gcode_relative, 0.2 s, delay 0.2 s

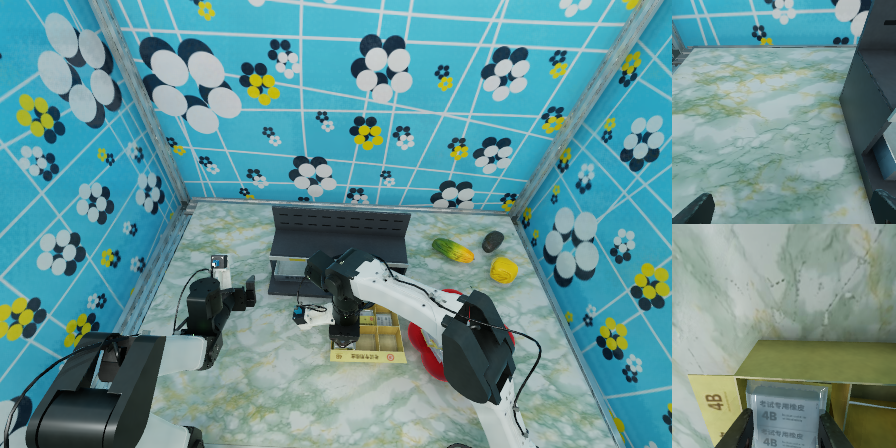R 259 18 61, -12 2 -99, 99 -3 -12, 37. L 388 304 82, 92 2 -40, 3 -100 1, 93. Camera -51 45 797, 67 0 -74, 3 -100 3

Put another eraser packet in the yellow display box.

T1 G91 G1 X1.1 Y-0.9 Z-0.2 A0.0 B0.2 C-0.2 S33.5
